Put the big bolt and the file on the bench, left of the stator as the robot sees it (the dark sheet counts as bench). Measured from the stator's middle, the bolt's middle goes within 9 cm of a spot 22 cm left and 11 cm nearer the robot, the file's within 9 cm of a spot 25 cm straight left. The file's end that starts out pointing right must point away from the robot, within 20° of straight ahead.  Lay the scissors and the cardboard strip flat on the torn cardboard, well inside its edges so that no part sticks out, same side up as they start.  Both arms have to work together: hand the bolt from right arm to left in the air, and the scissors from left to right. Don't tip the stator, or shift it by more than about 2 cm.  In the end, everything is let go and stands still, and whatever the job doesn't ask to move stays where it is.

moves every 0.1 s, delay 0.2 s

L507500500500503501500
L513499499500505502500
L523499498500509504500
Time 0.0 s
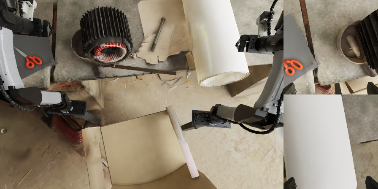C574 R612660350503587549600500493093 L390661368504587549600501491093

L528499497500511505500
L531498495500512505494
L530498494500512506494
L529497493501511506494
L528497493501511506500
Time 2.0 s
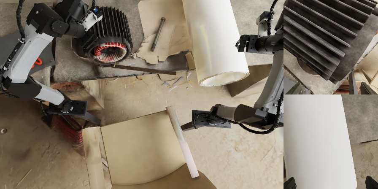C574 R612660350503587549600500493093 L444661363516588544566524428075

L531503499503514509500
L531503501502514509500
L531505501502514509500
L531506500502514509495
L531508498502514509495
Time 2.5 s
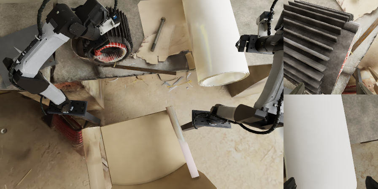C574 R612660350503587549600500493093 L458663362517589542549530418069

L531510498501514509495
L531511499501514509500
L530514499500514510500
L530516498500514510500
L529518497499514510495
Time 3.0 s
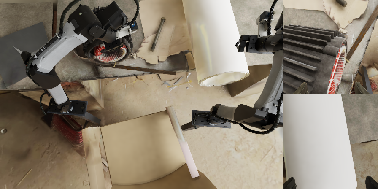C574 R612660350503587549600500493093 L473667361518590540532533411062

L528520497498514509495
L526522496497514509495
L525525495496514509500
L525528493495514509500
L525531491494514508500
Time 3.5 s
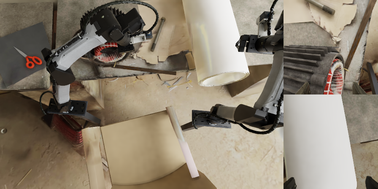C574 R612660350503587549600500493093 L485675361515592536514534407056

L523534490492513508495
L521536489491512507495
L519538489489510506500
L516540487488510506500
L514541487487508505500
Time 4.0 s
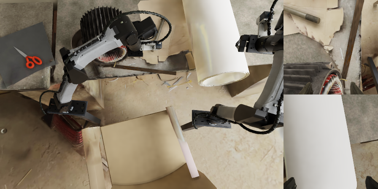C574 R612660350503587549600500493093 L495687359512595528498528404051

L512543486486507504500
L510543485486506503500
L506543485486505503500
L504537488488503502500
L503532490490502502500
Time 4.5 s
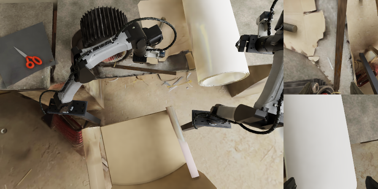C574 R612660350503587549600500493093 L499702355507599513490514402051

L502527491491502501500
L500525492492502501500
L499524493493501502500
L498519494494501502500
L498516496495501501500
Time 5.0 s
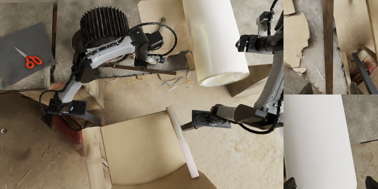C574 R612660350503587549600500493093 L500712352506600504488505401051

L497517496495500502500
L495518496495500502500
L496516497496500502500
L495514497496500502500
L496508498497500501500
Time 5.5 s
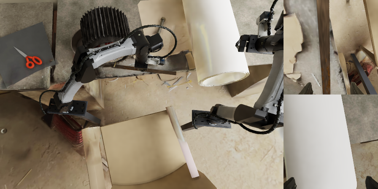C574 R612660350503587549600500493093 L500716350506600501488502401051

L496506498497500501500
L496505498497500502500
L495503499497500502500
L495503498497500502500
L495503499497500502500
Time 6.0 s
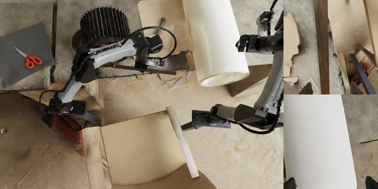C574 R612660350503587549600500493093 L500718350506600501488501401051

L496503499497500502500
L496503499497500502500
L496503499497500501500
L497503499497500501500
L496503499497500501500
L495503499497500502500
L495503499497500502500
L495503499497500502500
L496503499497500502500
L496503499497500502500
L497503499
L496503499
L496503499
L496503498
L496503498
L496503498
L496503498
L496503498
L497503499
L498503499
hold
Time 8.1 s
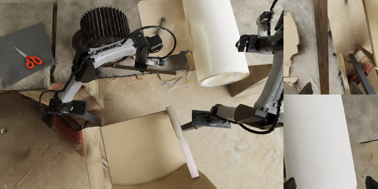C574 R612660350503587549600500493093 L500718350506600499488500401051

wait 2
L499506503
L499513506500501502500
L499523510500501503495
L500529513501501503495
L501522511
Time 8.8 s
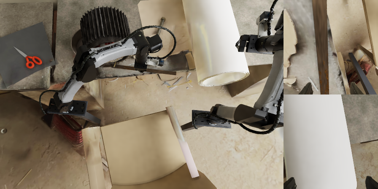C574 R612660350503587549600500493093 L499720351504600498487498401049

L502518511502500501500
L501517509
L500519509
L500518508503501502500
L499516506503501502500
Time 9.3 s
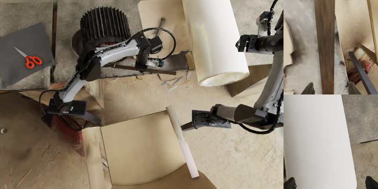C574 R612660350503587549600500493093 L499729354502600497487497401046

L498516505502501502500
L497513504
L497513503
L497513503
L497515503
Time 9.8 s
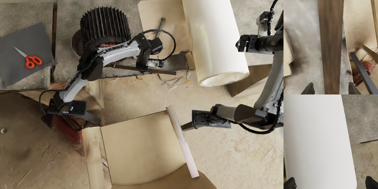C574 R612660350503587549600500493093 L500732355501600497487497401046

L497513503
L497511503
L497509502
L496509502
L496509502
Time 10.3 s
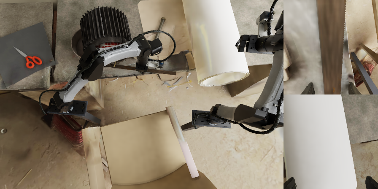C574 R612660350503587549600500493093 L500734355501600497486497401046

L495510502
L495510502
L495510502501500502460
L495510502502500502460
L495510499501500502476
L495510498500500503481
L494510498500500503480
L494510498500500503480
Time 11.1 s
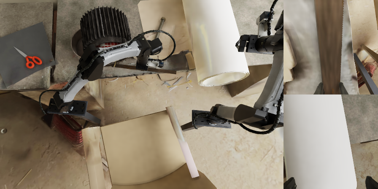C574 R612660350503587549600500493093 L500734356502600499487499401021

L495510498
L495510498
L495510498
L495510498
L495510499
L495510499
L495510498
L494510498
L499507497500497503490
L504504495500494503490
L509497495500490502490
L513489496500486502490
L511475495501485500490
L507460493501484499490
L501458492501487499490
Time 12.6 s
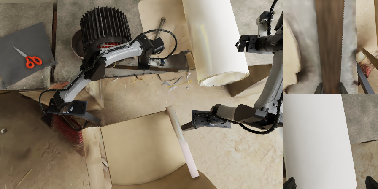C574 R612660350503587549600500493093 L503734357502600498495498400021

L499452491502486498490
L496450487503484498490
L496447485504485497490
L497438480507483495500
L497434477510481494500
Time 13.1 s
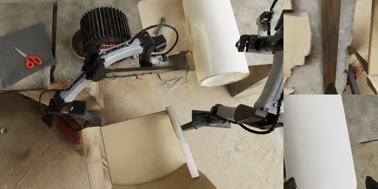C574 R612660350503587549600500493093 L503726355501600498511498401000

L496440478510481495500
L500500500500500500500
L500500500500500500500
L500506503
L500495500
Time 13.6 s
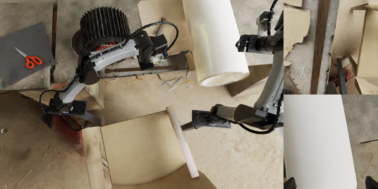C574 R612660350503587549600500493093 L504712348505600503524502403000

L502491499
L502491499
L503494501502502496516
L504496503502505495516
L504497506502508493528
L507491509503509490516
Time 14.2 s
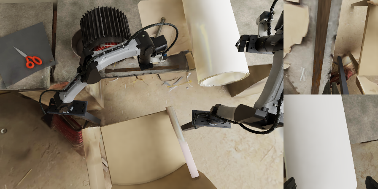C574 R612660350503587549600500493093 L503716349502600502523501403010

L508485510503508489508
L509482511504508488516
L510481510504508488516
L508482507503507490508
L509482507503506490500
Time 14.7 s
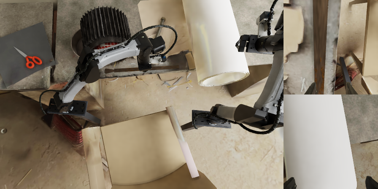C574 R612660350503587549600500493093 L502721350505600499514499401043

L508482506503506491500
L506482505503504492500
L505480504503503493500
L505479503503502493500
L504478502503501494500
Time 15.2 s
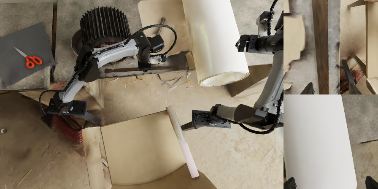C574 R612660350503587549600500493093 L504722352509600499507498400047

L504478502503500494500
L504478502503500494500
L504478502503500494500
L504478502503500494500
L503478501503500494500
L503478502503500494500
L503480501503500495500
L503485502502500496500
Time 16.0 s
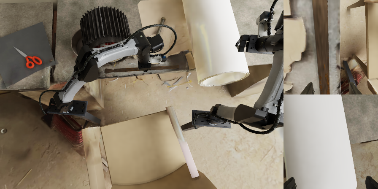C574 R612660350503587549600500493093 L504721352511599499506498400047

L503488501502500497500
L502489501502500497500
L502489501502500497500
L502489501502500497500
L502488501502500497500
L502488501502500497500
L502489501501500497500
L502491501
L502492501
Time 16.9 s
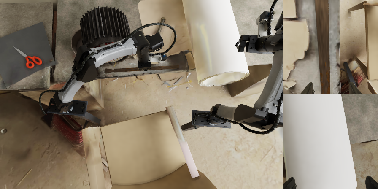C574 R612660350503587549600500493093 L504719352513599500506499400047

L502492501
L502492501
L502492501
L502493501
L501494501
L501494501
L501495501
L501495501
L501495501
L501495501
L501502504501500500500
L501508506
L501519510501500502500
L500528512500500503500
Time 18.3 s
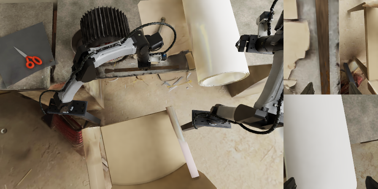C574 R612660350503587549600500493093 L505718352514599500506499400047

L499528509500500504500
L499535507499500505500
L498538505499500506500
L498537505499500506500
L497536505499500506500
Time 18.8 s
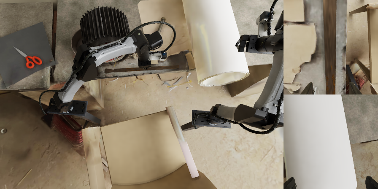C574 R612660350503587549600500493093 L505721356516599501506500400047

L496533505500500505500
L496531504500500505500
L496530503500500505500
L498528503500500504500
L497530502500500505500
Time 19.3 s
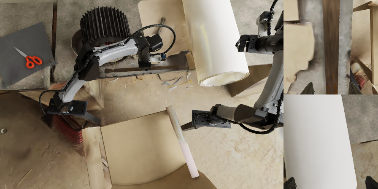C574 R612660350503587549600500493093 L505726356514599501506500400047

L496528502500500505500
L496526502500500505500
L495524501499500505500
L496523501499500505500
L495523501499499505500
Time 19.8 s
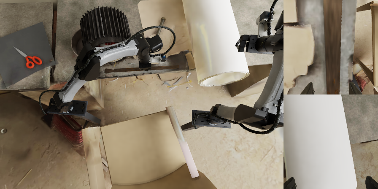C574 R612660350503587549600500493093 L506729357514599501506500400047

L495523501499499505500
L495522501499499505460
L495522501499499505460
L495522501499499505474
L495522501499499505500
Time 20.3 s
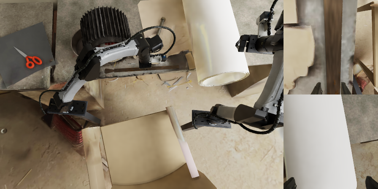C574 R612660350503587549600500493093 L506729357515599501506500400016

L495522501499499505500
L494522501499499505500
L495519500499499505500
L496511500500500503500
L498504501
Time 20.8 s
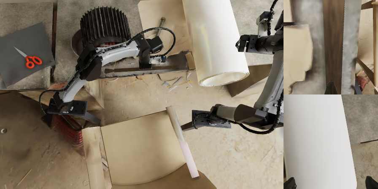C574 R612660350503587549600500493093 L505733357512599500506500400000

L498504501
L498504500
L498504500
L498504500
L498504500
L498504500
L498504500
L498500500
L498496500
L497490500500500502521
L497484499500500502521
L495482499500500503533
L492482498500500504519
L491492497500500504510
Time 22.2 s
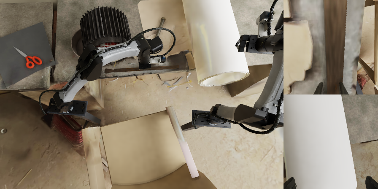C574 R612660350503587549600500493093 L505732357511599501506500400025

L492499497
L495502498
L497503499
L500498501
L502498501
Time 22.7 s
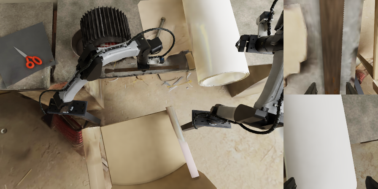C574 R612660350503587549600500493093 L501733356505600499506499400039

L502499501
L502497501
L502499501
L502501501
L502502501
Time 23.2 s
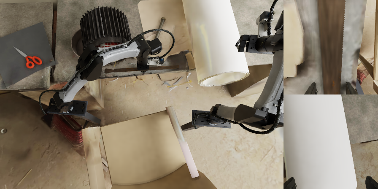C574 R612660350503587549600500493093 L501734356505600500506499400039

L502502501
L502502501
L502502501
L502503501
L502503501
L502503501500500499461
L502503501500500499461
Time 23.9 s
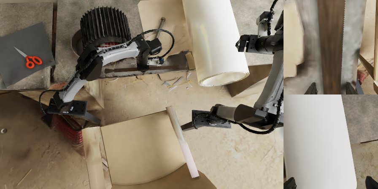C574 R612660350503587549600500493093 L501734356506600500506499400039

L501503502501500500481
L501503502501500500480
L501503502501500500480
L501503501
L501503502
L501503502
L501503502
L501503502
L501503502
L501503502
L501503501
L504494501
L507485501501498500490
L509470500501497499490
L510456499501496498490
L507453496500496498490
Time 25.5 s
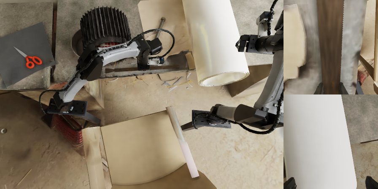C574 R612660350503587549600500493093 L503734357507600500506500400021

L502449492500494498490
L496451488499492498490
L493455485499492499490
L493450477501489498490
L495441470504485496490
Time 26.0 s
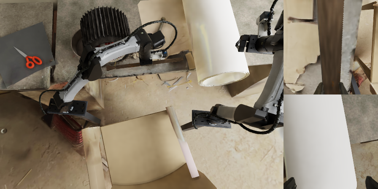C574 R612660350503587549600500493093 L505722358509600502513501401021

L497442471505487495490
L495441467506486494490
L492446468507484495490
L487450467508482496490
L487450466509481496490
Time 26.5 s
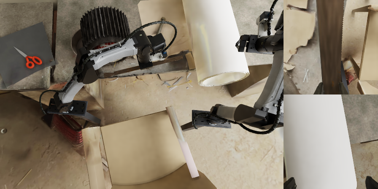C574 R612660350503587549600500493093 L503712349508600506526503403021

L485450466510481495490
L483450468510480494490
L478451471510480493490
L476451473511479493490
L473453476511479492490
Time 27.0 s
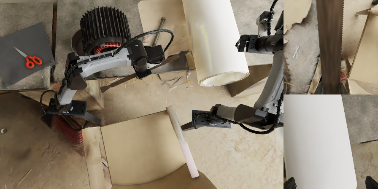C574 R612660350503587549600500493093 L498702336507599515543511410021

L472454477511479491490
L470456480511480491490
L470456484511480490490
L468458488511480490490
L466459490511480489490
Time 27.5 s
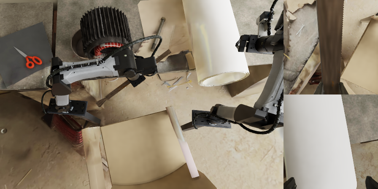C574 R612660350503587549600500493093 L490692326508596526562516423021

L465461494511481489490
L464461496510481489490
L464462500510482488490
L463464502510482488490
L462466505509483489490
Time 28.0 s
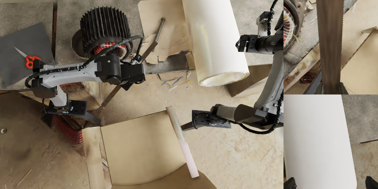C574 R612660350503587549600500493093 L480684322510593536577515439021

L462466508509484489490
L462468511508485490490
L461469514508485490490
R493502503 L460470517508486491490
R485504507500501499500 L458472520507485492490
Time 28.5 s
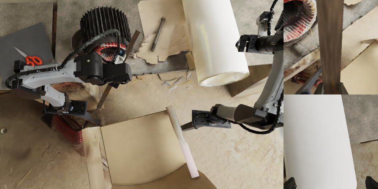C574 R612660350503587549600500493093 L468676324512590543588510454021

R474507512 L458473522507486493490
R470509516500504498500 L458475521506487493490
R470508518501506498493 L458476521506487494490
R472509520501508498493 L457477520506488494490
R473510522501510498494 L458479520506489495490
